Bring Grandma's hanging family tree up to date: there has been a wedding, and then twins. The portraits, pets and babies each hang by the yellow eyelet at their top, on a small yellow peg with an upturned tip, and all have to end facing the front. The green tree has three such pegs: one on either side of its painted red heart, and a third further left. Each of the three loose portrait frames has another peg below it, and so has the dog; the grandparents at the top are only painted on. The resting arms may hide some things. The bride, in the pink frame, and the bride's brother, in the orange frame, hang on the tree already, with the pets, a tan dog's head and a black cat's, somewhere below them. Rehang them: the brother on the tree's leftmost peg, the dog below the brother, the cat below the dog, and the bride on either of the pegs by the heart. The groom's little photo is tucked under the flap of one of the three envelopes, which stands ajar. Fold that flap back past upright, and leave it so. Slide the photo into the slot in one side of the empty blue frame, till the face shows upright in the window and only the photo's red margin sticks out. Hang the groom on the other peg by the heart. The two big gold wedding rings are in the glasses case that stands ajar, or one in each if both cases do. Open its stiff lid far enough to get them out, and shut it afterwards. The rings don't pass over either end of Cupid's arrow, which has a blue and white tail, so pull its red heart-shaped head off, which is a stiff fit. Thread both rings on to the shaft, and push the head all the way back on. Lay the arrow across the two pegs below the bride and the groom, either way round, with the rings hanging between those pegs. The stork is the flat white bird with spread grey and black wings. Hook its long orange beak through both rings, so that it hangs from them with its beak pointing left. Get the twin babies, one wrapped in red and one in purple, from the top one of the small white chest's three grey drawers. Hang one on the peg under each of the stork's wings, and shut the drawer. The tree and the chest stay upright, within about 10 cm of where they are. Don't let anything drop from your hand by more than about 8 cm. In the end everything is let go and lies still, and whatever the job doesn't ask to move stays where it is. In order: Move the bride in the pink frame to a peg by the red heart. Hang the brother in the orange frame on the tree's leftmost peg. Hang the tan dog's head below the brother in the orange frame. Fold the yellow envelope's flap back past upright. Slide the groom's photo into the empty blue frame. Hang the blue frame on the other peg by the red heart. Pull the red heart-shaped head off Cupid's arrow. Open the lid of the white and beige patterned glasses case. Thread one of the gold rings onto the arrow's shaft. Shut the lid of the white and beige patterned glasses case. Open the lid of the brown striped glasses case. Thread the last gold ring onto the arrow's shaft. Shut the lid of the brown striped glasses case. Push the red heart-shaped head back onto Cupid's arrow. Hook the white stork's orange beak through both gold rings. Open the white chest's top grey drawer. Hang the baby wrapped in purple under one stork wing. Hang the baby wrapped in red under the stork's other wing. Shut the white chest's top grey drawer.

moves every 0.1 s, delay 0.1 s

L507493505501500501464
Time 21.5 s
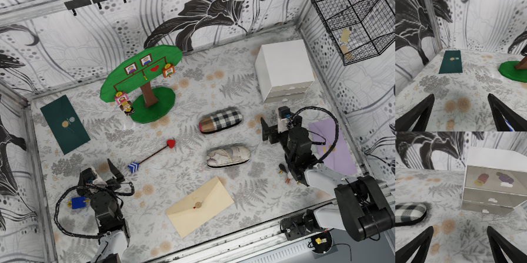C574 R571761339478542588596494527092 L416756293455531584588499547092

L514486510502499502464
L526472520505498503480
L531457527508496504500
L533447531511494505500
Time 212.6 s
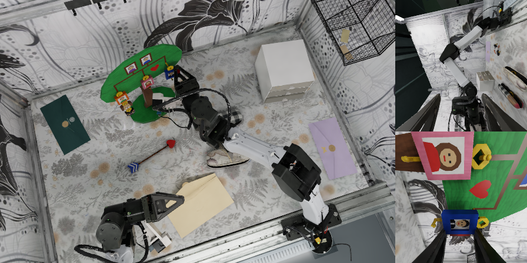C574 R487715360458499591503400500045 L493709262597498523498599515070

R498504503
R498504503
R498504503
R498503503
R498503503
R498503503
R498503503
R498503503
R499503502
R500502501
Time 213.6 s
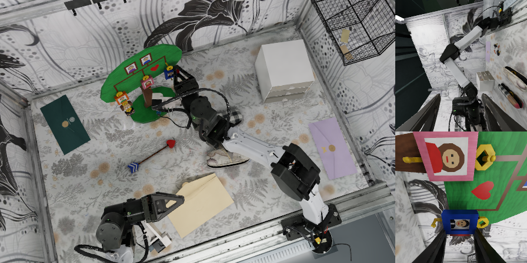C574 R487715361458500591502400501045 L493709262597498523498599515070

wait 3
R499499503
R498499505
R497499507
R497500508
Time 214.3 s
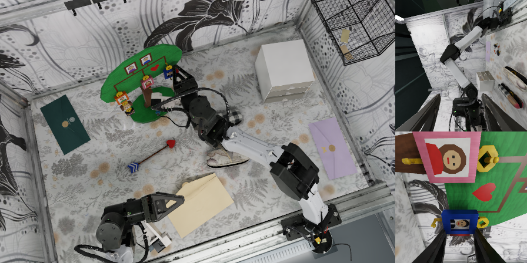C574 R486715362458500591502400501045 L493709262597498523498599515070

R498501506
R499502503
R500502502
R500502502
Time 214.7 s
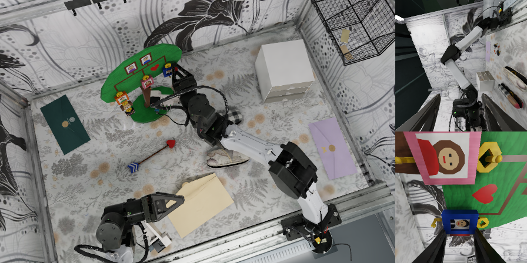C574 R485715363458499591502400500045 L493709262597498523498599515070

R500502502
R500502502
R500502502
R500502502
R500502501
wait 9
R501501499500502500490
R501501497500503501490
R502501496499505501490
R502501494499506501490
R503501493499507501490
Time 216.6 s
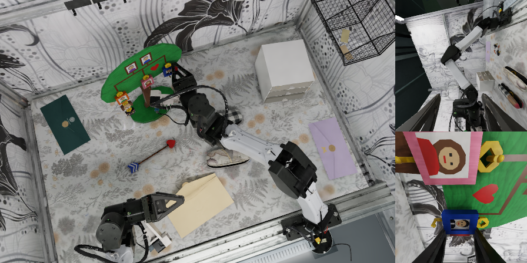C574 R485716363459500591502400501045 L493709262597498523498599515070

R504498492500508502490
R505498491500509503490
R505498491499509503490
R505497490499509503490
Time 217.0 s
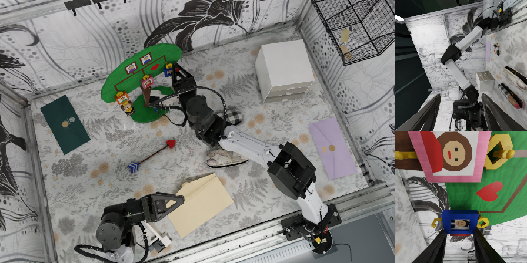C574 R486716363464500593501400501045 L493709262597498523498599515070

R504496489500508504490
R504495487500505504490
R505494485500501504490
R508494484501496504490
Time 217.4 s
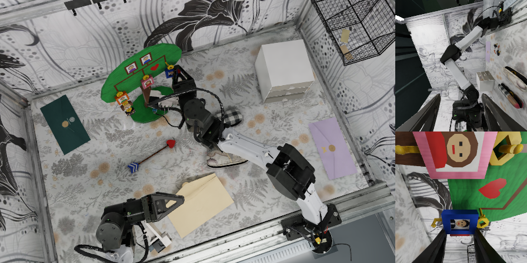C574 R487717362469501595501400502045 L493709262597498523498599515070

R510492482501493504490
R511479481503490506490
R510462480505488509490
R512456482506487510490
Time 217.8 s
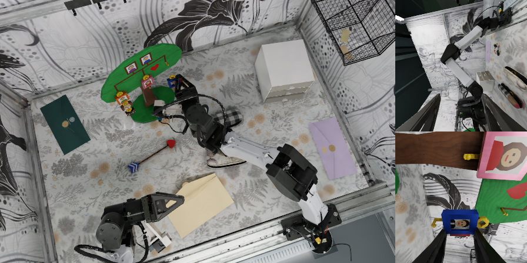C574 R489726358463508593494400506045 L493709262597499523498599515070

R513458483506487510490
R511464482506487508490
R509470481505487507490
R508472481505487506490
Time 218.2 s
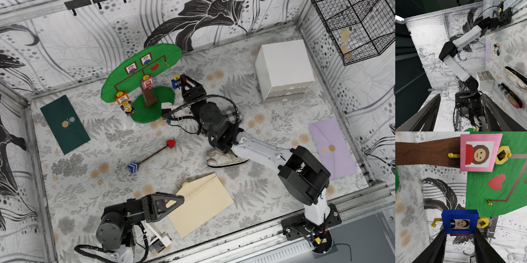C574 R492722356452506588496400505045 L493709262597499523498599515070

R509471482506488506490
R504473489506491506490
R499476496506495507490
R494477502505497507490
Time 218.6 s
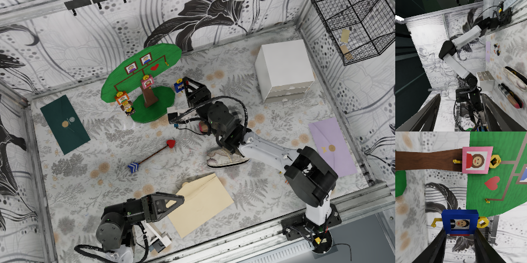C574 R493722354444506582496400505045 L493709262597499523498599515070

R491477506505498506490
R492480505504499506490
R493484506503500504490
R494488505502500503490
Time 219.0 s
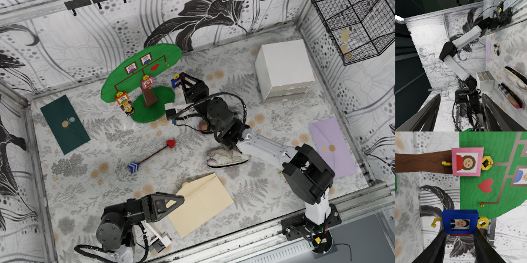C574 R491719357442503581499400503045 L493709262597499523498599515070

R494488505502500503490
R496490504502501503490
R497491503
R496491503
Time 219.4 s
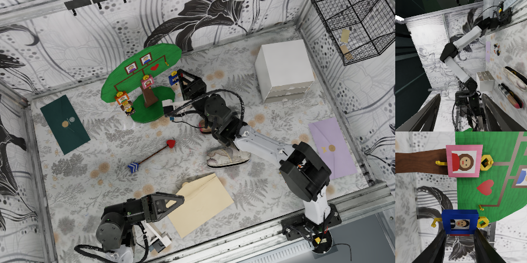C574 R489718359441501581500400502045 L493709262597499523498599515070

R496491504
R496490504
R498491502
R499491500
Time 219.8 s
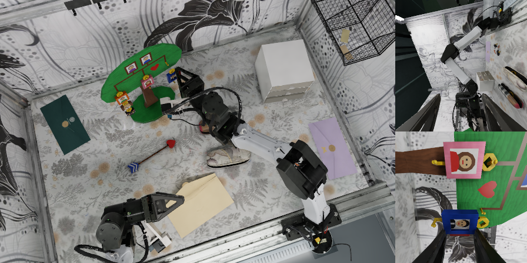C574 R487718361442501581500400501045 L493709262597499523498599515070

R501491498
R500491498
R501491498
R500490498
R500490498
R500491498
R500491497
R500491497
R501491497
R500491497
R500491497
R500491497
R501491497
R501491497
R500491497
R501491497
R501491498
R501491497
R500491497
R500491497
R501491497
R501491498
R501491498
R501491497
R501491497
R500491497
R501491497
R501491498
R501491497
R501491497
R501491497
R501491497
R501491497
R500491497
R500492497
R500492497
R501492498
R501492498
R501492498
R500492497
R500492497
R500492498
R501492498
R501493498
R501493498
R501493498
R501493498
R499492501
R498492503
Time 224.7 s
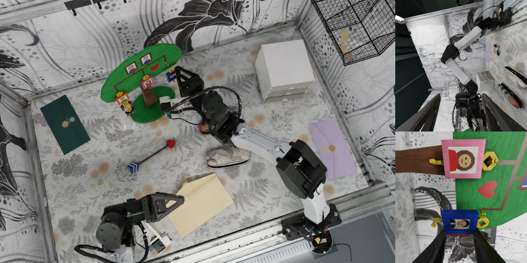C574 R487718362442501581501400501045 L493709262597499523498599515070

R496491506
R495493505
R496499504
R497509503
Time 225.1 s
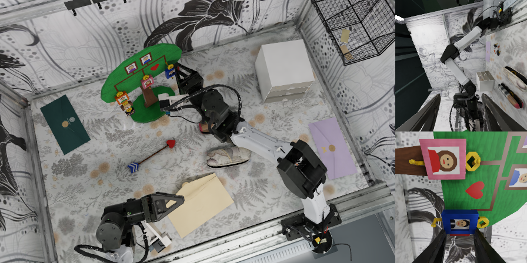C574 R487713362442497581504400499045 L493709262597499523498599515070

R497512502497500498490
R497512502497500498490
R497512502497500498490
R497512502498500498490
R497512502498500498490
R497511502498500498490
R498510502498500498490
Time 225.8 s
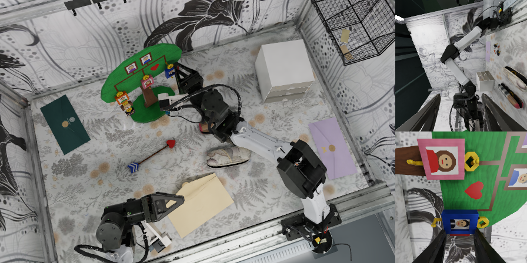C574 R486713362442497581504400499045 L493709262597499523498599515070

R498509502
R498509502
R498509502
R497509502
R497509502
R498508501
R498506501
R498505501
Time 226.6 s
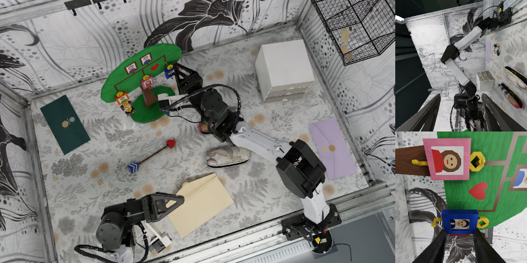C574 R486714362442498581503400499045 L493709262597499523498599515070

R498505501
R499505501
R498505501
R498505501
R498504501
R499505501
R499505501
R498505501
R498504501
R498504501
R498504501
R498504501
R498504501
R499504501
R500504501
R500502500
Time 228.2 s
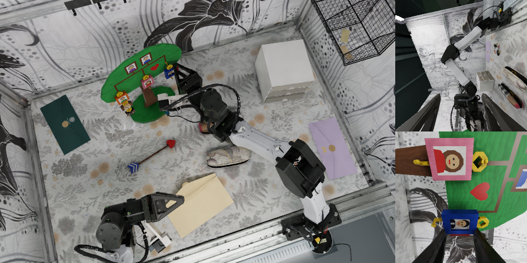C574 R486715363442499581502400500045 L493709262597499523498599515070

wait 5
R499501501
R499502502
R499502502
hold
hold
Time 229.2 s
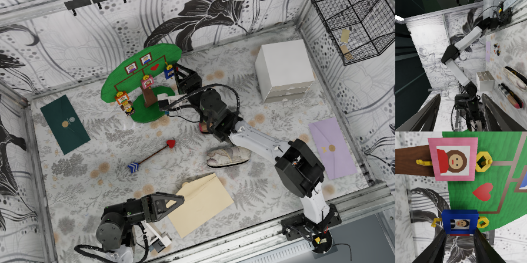C574 R486716363442499581502400500045 L493709262597499523498599515070

hold
hold
R499499503
R498499504
R497499505
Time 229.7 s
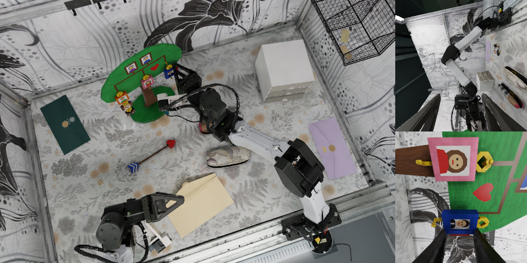C574 R485716363442499581502400500045 L493709262597499523498599515070

R498500506
R499501504
R500501503
R501501503
